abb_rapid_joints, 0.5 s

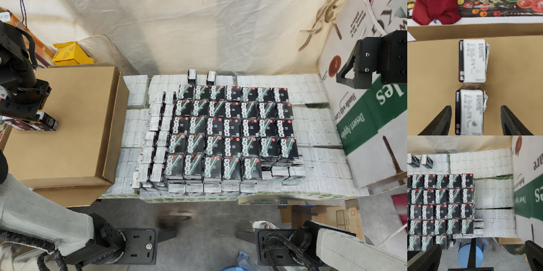R joints -13 77 98 -84 -6 -11, 275 -278 392, 46 -1 -89, -2 -100 0, 94. L joints 26 106 84 -55 -27 -62, 319 471 210, -2 50 -87, 100 2 -1, 56. Camera 44 3 642, 43 1 -90, 1 -100 -1
T_ROB_R: MoveAbsJ [-13.1,77.0,97.6,-83.6,-5.7,-10.8], vmax, fine, tool0;
T_ROB_R: g_MoveTo 94.0;
T_ROB_L: MoveAbsJ [26.1,105.7,84.3,-55.5,-27.3,-62.1], vmax, fine, tool0;
T_ROB_L: g_MoveTo 56.3;

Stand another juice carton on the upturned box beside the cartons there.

T_ROB_L: MoveAbsJ [18.4,100.6,87.2,-59.0,-23.4,-50.7], vmax, fine, tool0;
T_ROB_L: g_MoveTo 56.9;
